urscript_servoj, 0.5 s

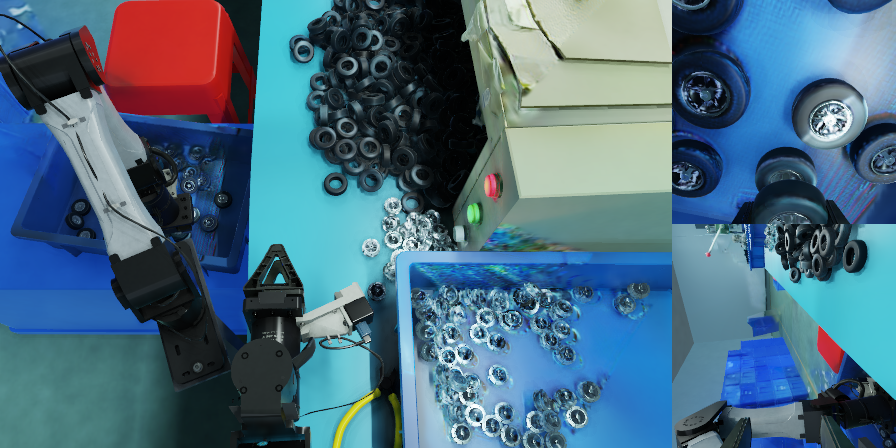R joints 72 104 35 57 2 90, 150 209 132, 33 92 -20, -7 -18 -98, 39. L joints 94 148 45 12 1 14, -13 474 -225, 2 -1 -100, 98 -18 2, 37. Camera 142 -8 744, 14 36 -92, 93 -37 0
servoj([1.2531, 1.8094, 0.6095, 1.0001, 0.0267, 1.5788]) # right
rq_move(146) # right
servoj([1.6320, 2.5819, 0.7841, 0.2143, 0.0131, 0.2397]) # left
rq_move(152) # left

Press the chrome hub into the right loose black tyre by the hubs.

servoj([1.2533, 1.8090, 0.6093, 0.9996, 0.0365, 1.5825]) # right
rq_move(143) # right
servoj([1.6377, 2.5907, 0.7871, 0.2177, 0.0028, 0.2470]) # left
rq_move(183) # left
